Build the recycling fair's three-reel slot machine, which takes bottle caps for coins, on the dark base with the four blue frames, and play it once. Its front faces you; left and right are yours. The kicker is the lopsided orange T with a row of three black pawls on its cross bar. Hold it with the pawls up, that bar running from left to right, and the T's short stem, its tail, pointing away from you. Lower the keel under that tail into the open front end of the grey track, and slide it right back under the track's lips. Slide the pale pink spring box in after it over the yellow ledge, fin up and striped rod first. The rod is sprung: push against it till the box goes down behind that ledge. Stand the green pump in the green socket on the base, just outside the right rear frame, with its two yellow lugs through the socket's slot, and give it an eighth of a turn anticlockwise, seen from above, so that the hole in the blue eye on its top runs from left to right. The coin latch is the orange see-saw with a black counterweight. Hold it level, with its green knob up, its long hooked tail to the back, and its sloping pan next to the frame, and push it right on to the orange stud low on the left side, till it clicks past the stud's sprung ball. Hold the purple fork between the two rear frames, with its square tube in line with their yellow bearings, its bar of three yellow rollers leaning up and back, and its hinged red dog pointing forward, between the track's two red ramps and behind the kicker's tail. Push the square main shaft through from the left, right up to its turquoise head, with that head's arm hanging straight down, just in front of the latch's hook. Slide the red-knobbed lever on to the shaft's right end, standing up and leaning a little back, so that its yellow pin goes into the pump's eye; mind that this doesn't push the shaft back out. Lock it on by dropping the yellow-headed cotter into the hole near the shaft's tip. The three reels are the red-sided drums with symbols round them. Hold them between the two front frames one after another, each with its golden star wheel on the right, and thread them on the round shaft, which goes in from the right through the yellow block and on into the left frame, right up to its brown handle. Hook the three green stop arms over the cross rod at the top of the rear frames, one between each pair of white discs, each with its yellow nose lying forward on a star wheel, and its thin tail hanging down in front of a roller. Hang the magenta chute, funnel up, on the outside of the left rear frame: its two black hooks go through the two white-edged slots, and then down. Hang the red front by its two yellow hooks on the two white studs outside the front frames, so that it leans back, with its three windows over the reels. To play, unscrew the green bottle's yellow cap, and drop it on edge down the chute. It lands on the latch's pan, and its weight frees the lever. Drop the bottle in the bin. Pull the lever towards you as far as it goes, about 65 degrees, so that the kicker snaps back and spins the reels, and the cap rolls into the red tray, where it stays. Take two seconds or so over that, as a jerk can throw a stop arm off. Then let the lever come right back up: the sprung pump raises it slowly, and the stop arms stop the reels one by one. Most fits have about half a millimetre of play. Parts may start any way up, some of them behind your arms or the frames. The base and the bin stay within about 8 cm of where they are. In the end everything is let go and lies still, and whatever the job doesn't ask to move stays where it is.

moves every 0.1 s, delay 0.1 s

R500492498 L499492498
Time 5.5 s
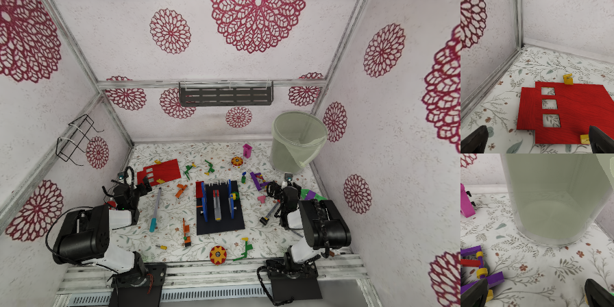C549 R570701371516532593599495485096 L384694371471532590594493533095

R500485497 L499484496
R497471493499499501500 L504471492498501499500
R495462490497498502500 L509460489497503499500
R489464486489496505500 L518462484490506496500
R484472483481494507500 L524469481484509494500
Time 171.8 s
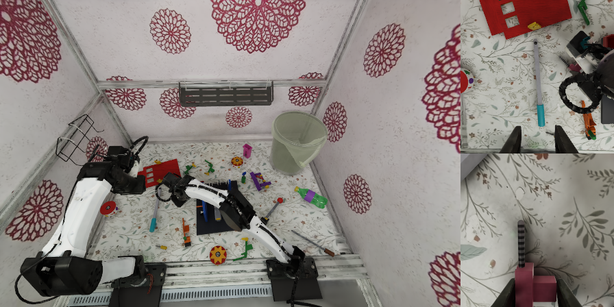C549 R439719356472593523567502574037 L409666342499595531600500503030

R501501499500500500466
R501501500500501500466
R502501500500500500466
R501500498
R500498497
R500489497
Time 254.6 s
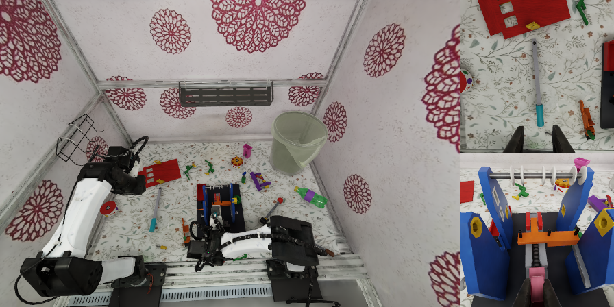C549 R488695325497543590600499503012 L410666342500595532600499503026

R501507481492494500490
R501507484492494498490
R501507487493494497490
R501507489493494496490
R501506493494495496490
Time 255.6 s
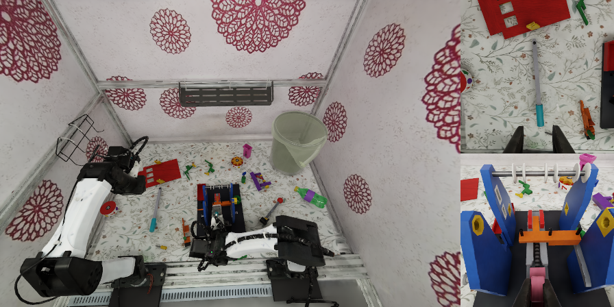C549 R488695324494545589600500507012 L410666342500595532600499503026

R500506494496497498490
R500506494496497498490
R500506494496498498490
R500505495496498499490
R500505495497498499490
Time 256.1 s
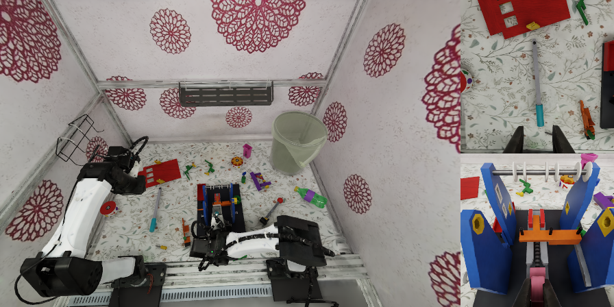C549 R488695324493546588600500508012 L410666342500595532600499503026

R500505496497499498490
R501505497
R501505498
R501505498
R501504500
R501503501499500499490
R502502504
R501501505500501500490
R501500507
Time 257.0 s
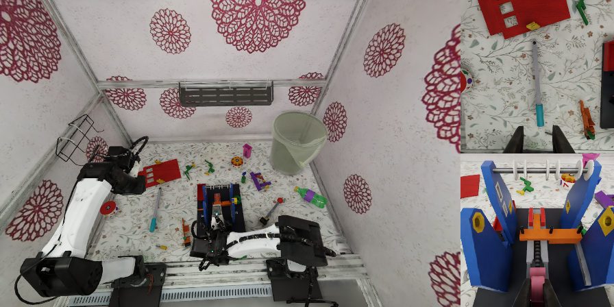C549 R488695324493547588600500508012 L410666342500595532600499503026

R502499509501503501490
R502498511502503501490
R502497513503504501490
R502498513503504501490
R502498512503504501490
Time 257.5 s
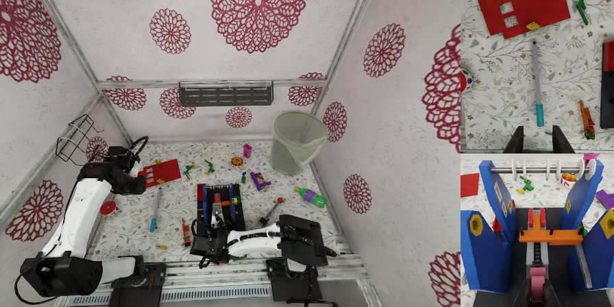C549 R488695325493549587600500508012 L410666342500595532600499503026

R503499510503503501490
R503499508504503500490
R502499507505503500490
R502500506504503500490
R502502506504502500490
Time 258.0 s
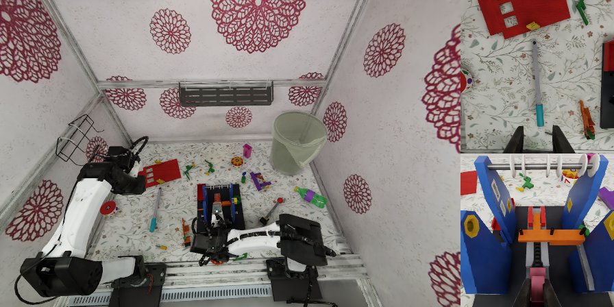C549 R488696325492550586600501508012 L410666342500595532600499503026

R503503505503502499490
R503504504503502499490
R504506504502502499490
R502506501501501499490
R501506498
R500506496500500499490
R499507494499499499490
R500507495
R500507495
R500507495
R500507495
R500507495
R500507495
R500507495
R500507495
R500506496
R501505497500500499490
R502503500501501500490
R503500503502502500490
R503498505503503500490
R504496507504503501490
R504494508505503501490
R504492510506504502490
R504492511507504502490
R505491513507505502490
R505493513507505501490
R505494512507505501490
R506495512506505501490
R506497512506504501490
R505498510506504500490
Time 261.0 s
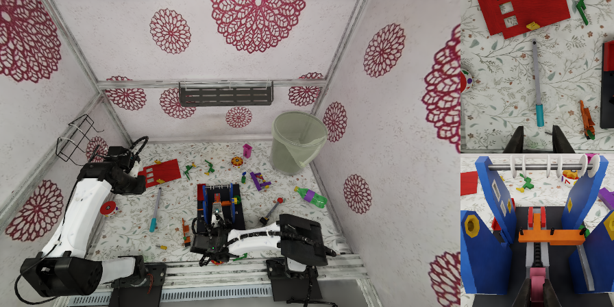C549 R488696325492550586600501509012 L410666342500595532600499503026

R505500509505504500490
R505501509505504500490
R505502509504504499490
R505504507503503499490
R504504505503503499490
R503505502502502499490
R502506499501501499490
R501506497500500499490
R500507495499499499490
R501507496
R501507496
R501507496
R501507496
R501507496
R501507496
R501507496
R501507496
R501507496
R501506497500500499490
R501505498
R502503501501502500490
R503501504502502500490
R504499505503503500490
R504497507504503501490
R504495508505504501490
R504493509506504501490
R505491511507505501490
R505490513508505502490
R505489515508506502490
R506489516509506502490
R507490515508506501490
R507492515508506501490
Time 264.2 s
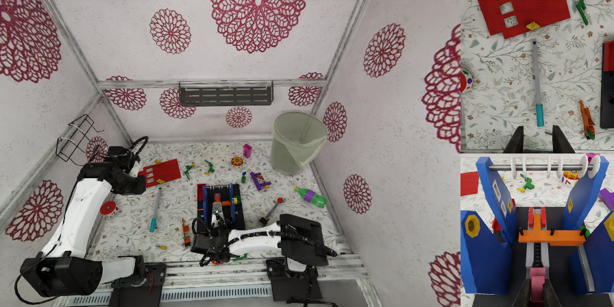C549 R488696326492550586600501509012 L410666342500595532600499503026

R506493513508506501490
R506495512507505501490
R506496512507505501490
R506497511507505500490
R506499511506505500490
R506500511506505500490
R506501509505504500490
R506502508504504499490
R505503505503503499490
R504504503502502499490
R503505501
R502506498501501499490
R501507496500500499490
R501508495499500499490
R501508495
R501508496
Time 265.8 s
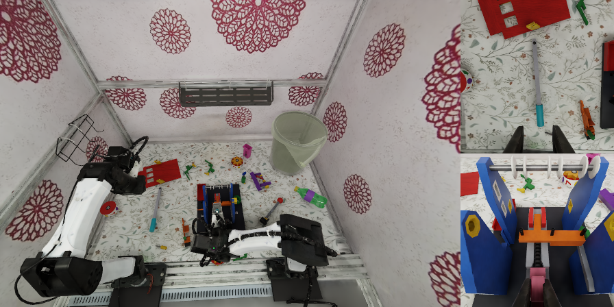C549 R488696325492549587600501509012 L410666342500595532600499503026

R501508496
R501508496
R501508496
R501508496
R501508496
R501508496
R501507495
R501507494
R501506491
R501505488
R501504486
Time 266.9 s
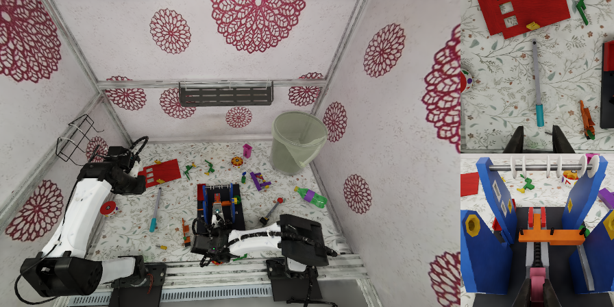C549 R488696325492549587600502509012 L410666342500595532600499503026

R502503483
R502502480499499498490
R502501478
R502501475499498498490
R502500473499498497490
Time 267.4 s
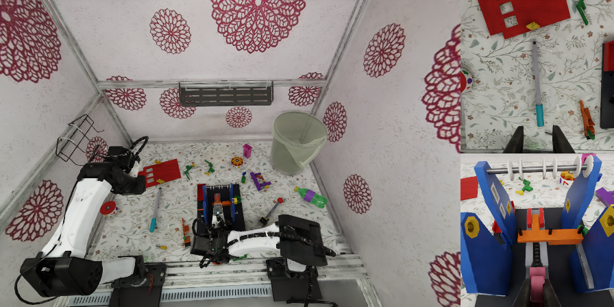C549 R489695325493548588600503506012 L410666342500595532600499503026

R502498473499497495490
R501497474499497493490
R501496477498497492490
R500495479498497491490
R500494481498496490490
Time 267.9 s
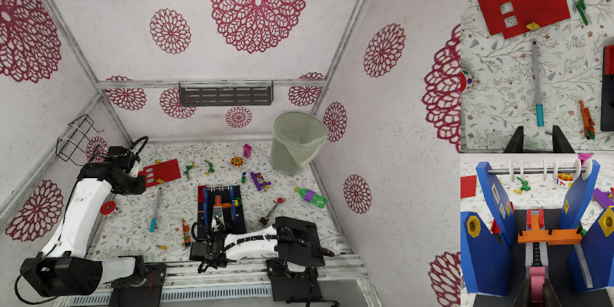C549 R489695322495547588600500505012 L410666342500595532600499503026

R500494481498496490490
R500492481499496489490
R500492482499496488490
R501490482500496488490
R501490482500496489490
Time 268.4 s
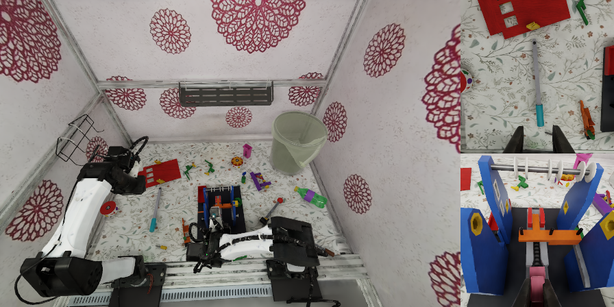C549 R489695322500548588600492505012 L410666342500595532600499503026

R501490482500496491490
R502490482500496492490
R502490483500495493490
R502490483501495493490
R501490483501495493490
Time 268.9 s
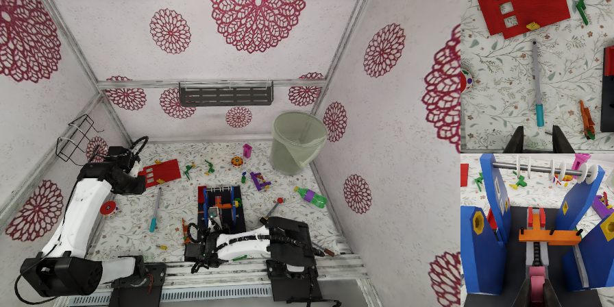C549 R489695321502549587599489504012 L410666342500595532600499503026

R502490483501495493490
R502490483501495493490
R501490483501495493490
R501490482500495493490
R501491480500495493490
R502491478500496493490
R502492477499496493490
R502492476498497493490
R502493476498497493490
R502493476497497493490
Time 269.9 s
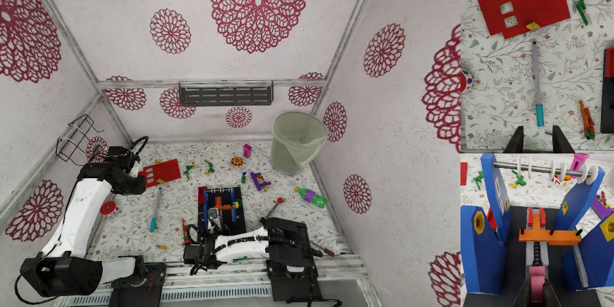C549 R489695320503549587599488504012 L410666342500595532600499503026

R503494476497497494490
R503495476497497494490
R503496476497497494490
R503497477496497494490
R503498478496497494490
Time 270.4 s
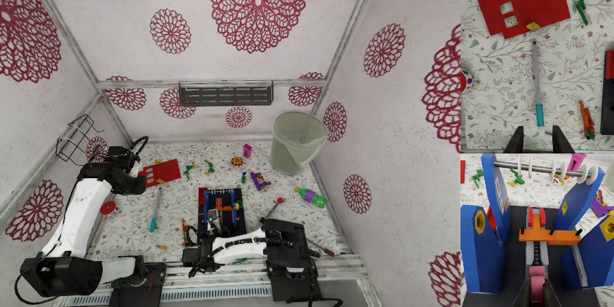C549 R489695318504549587599487502012 L410666342500595532600499503026

R502499478495497495490
R502500478495497495490
R500500478495496495490
R499500478495496496490
R498500478495496496490
R497500478495496497490
R496500478495496497490
R494500477495496498490
R493500477495496498490
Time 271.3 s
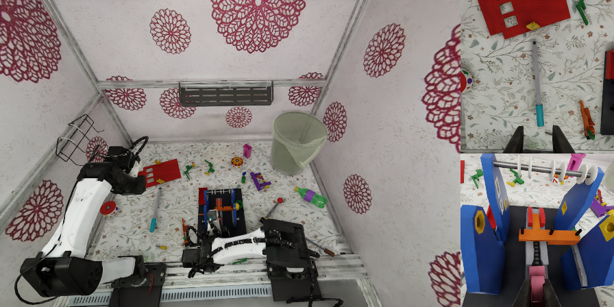C549 R489695318505549587599486502012 L410666342500595532600499503026

R492500477495496499490
R492500477495496501490
R491500477495496502490
R492500477495496504490
R492500477495496505490
R493500477495496507490
R493500477495496508490
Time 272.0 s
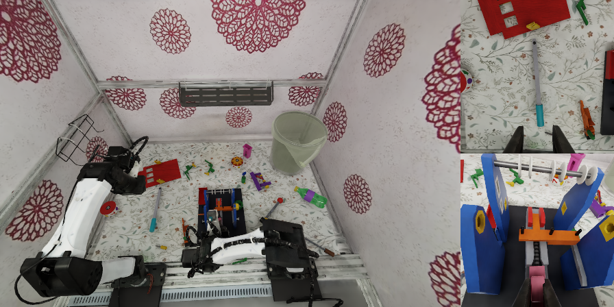C549 R489695318505549587599486502012 L410666342500595532600499503026

R495501478494496510490
R496501479493497511490
R497502479493497510490
R498503479493497508490
R499504480493497507490
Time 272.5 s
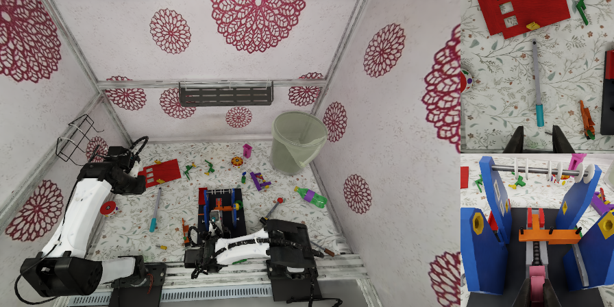C549 R489695318502548588600492502012 L410666342500595532600499503026

R500504480492497506490
R500504480492496505490
R501505481493496504490
R501505484493497503490
R501504487493497501490
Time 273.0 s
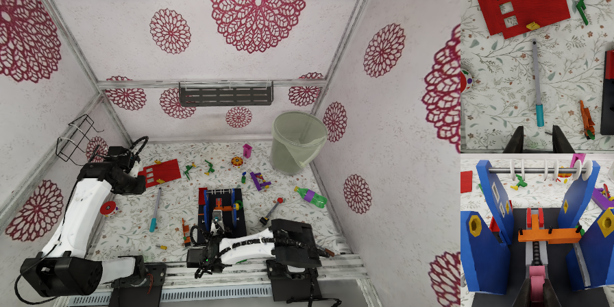C549 R490695318498548588600499503012 L410666342500595532600499503026

R500504490493497500490
R500504492494497500490
R500504495494497500490
R500504498495497499490
R500504497495498499490
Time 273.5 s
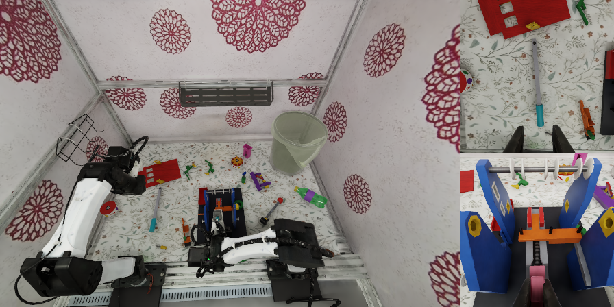C549 R490695318497550587600500504012 L410666342500595532600499503026

R500503497497498499490
R500502497
R500502497
R500501497
R500501497
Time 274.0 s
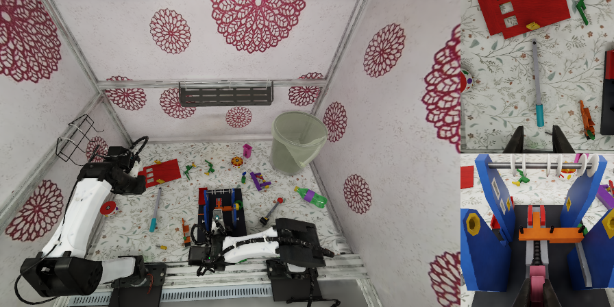C549 R490695318496552586600499505012 L410666342500595532600499503026

R500501497
R500501497
R501501498
R501500499498500501490
R501499502498501501490
R502498504498502501490
R502497505
R502496507499503502490
R502495508501503501490
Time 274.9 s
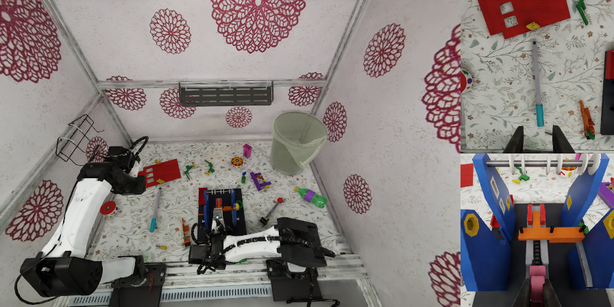C549 R490695319496554584600500505012 L410666342500595532600499503026

R502494510502503501490
R502495510503503500490
R502495510503503500490
R503497510503503500490
R502498509503503500490
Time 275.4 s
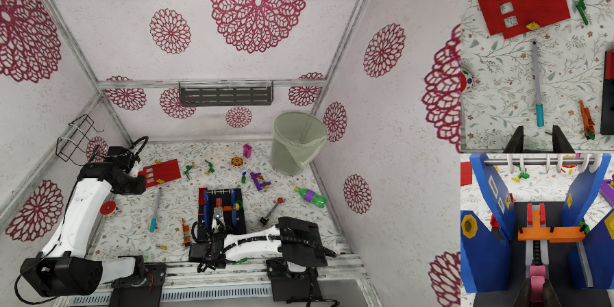C549 R490695319496555583600500505012 L410666342500595532600499503026

R502499508503503500490
R502501507503502500490
R502502506502502500490
R502503506
R502504504501502500490
R502505503500502499490
R502506501499501499490
R501506498
R500507495498500500490
R499507493497499500490
R500507494497500500490
R500506495
R500506495
R500506495
R500506495
R500506495
R500506495
R500506495
R500505496
R501504497498501500490
R502502500499502500490
R502501503500502500490
R503499505501503501490
R502497505502503501490
R502496507503503501490
R503494509504504501490
R503493511505504501490
R504492512505504501490
R504492513506505501490
R504492514506505501490
R504494514506505501490
R504495513505505501490
R504496512505504501490
R503498511505504501490
R503499510504504501490
R504500510504504500490
R504501510503504500490
R504503509503503500490
R503504506502503500490
R503504504501502500490
R502505501500502500490
R501506499499501500490
R501507496498501500490
R500508494497500500490
R500507494497500500490
R501507496
R501507496
R501507496
R501507496
R501507496
R501507496
R501507496
R501506497
R501505498499501500490
R502503501500502500490
R503501504501503501490
R503499505502503501490
R503497506503503501490
R503495508504503501490
R503494510505504501490
R503492512506504502490
R504490514507505502490
R504489515508505502490
R505489517508505502490
R505490517508505502490
R505491517508505502490
R505492516508505502490
R505494515508505502490
R504495514507505501490
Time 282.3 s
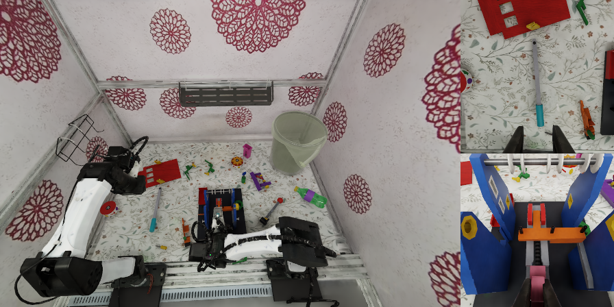C549 R490695319495555583600500505012 L410666342500595532600499503026

R504496513507505501490
R504498513506505501490
R505499512506505500490
R504500510505504500490
R504501508504504500490
R503502506503503500490
R503503503502502500490
R502504501501502500490
R501506498500501500490
R501507496498501500490
R500507494497500500490
R501507495
R501507495
R501507495
R501507495
R501507495
R501507495
R501507496
R501507495
R501506494
R501506493
R501505490
R501504487
R501503484499501500490
R501502483
R501501480
R502500478
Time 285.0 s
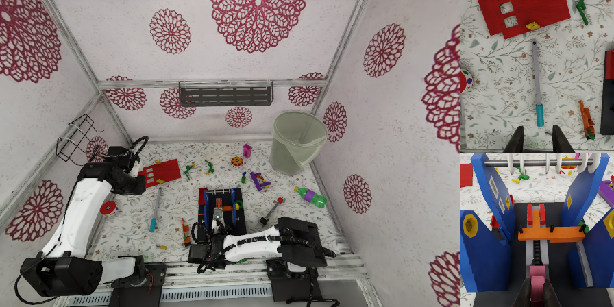C549 R490695319496554584600501504012 L410666342500595532600499503026

R502500475497500500490
R502499473496499500490
R502498472496499498490
R501497472495499496490
R501495475495499494490
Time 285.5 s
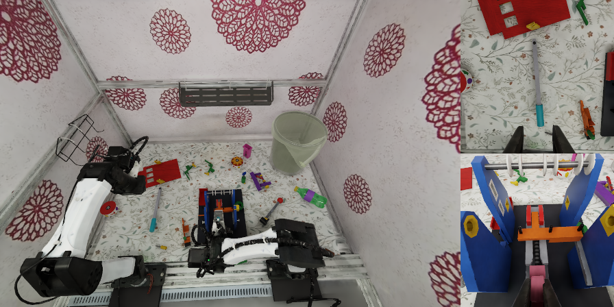C549 R490695317497552586600501503012 L410666342500595532600499503026

R501495477495498493490
R501494478495498493490
R501492479496498492490
R501491479496497491490
R501490480497497491490
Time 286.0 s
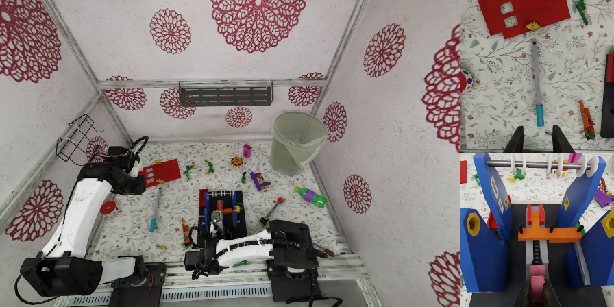C549 R490695316503553585600493501012 L410666342500595532600499503026

R501490480497497491490
R502488480497497490490
R502489480497497492490
R502489480497497493490
R502489481497496494490
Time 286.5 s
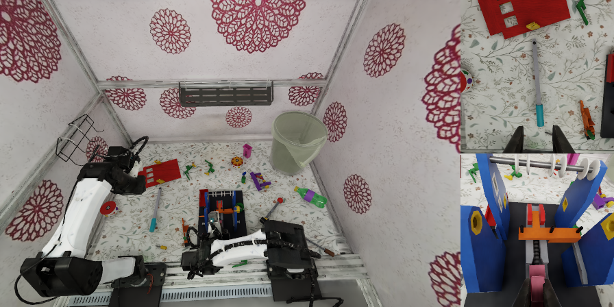C549 R490695315506553585599488500012 L410666342500595532600499503026

R502489481498496495490
R502489481498496495490
R502489481498496495490
R502489481498496495490
R502489481498496495490
R502490483497496497490
R502492485497496500490
R502494488496497502490
R502495491496498504490
R502497493496499506490
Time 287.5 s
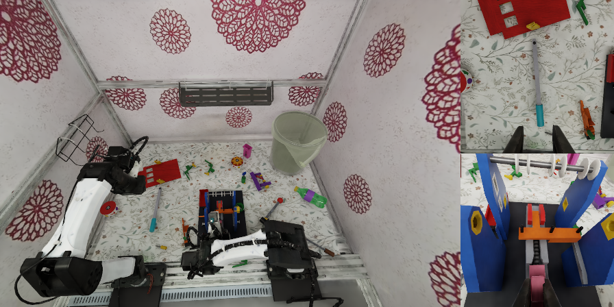C549 R490695315505553585599489501012 L410666342500595532600499503026

R501498495495500507490
R501501497495500508490
R501503499495500508490
R500504500495501507490
R500506498495500504490
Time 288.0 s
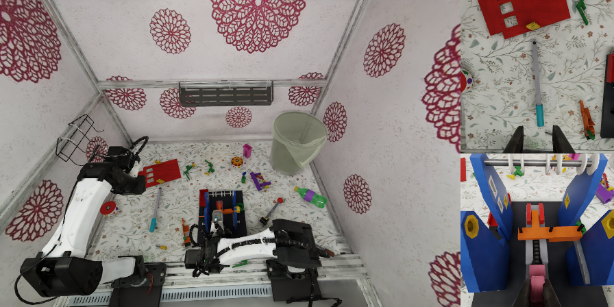C549 R490695315500556583600498501012 L410666342500595532600499503026

R499508495495500501490
R499508495496500501490
R499508495496500501490
R500508496496500501490
R500508496496500501490
R500508496496500501490
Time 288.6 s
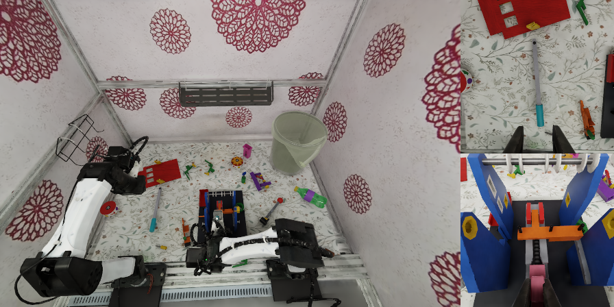C549 R490695315499557582600499501012 L410666342500595532600499503026

R500508496496500501490
R500508496496500501490
R500508496496501501490
R500508496496501500490
R500508496496501500490
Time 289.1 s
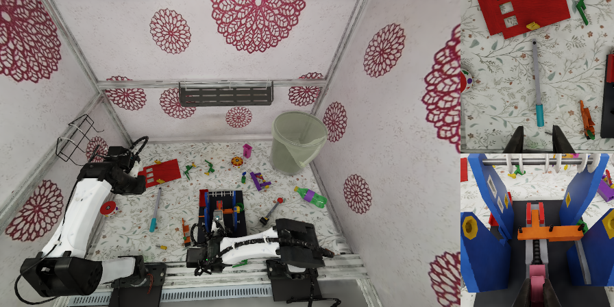C549 R490695315499557582600499502012 L410666342500595532600499503026

R500508496496501500515
R500508496496501500515
R500507496497501500513
R496498502502501502500
R496495504504500503500
R496495504504500502500
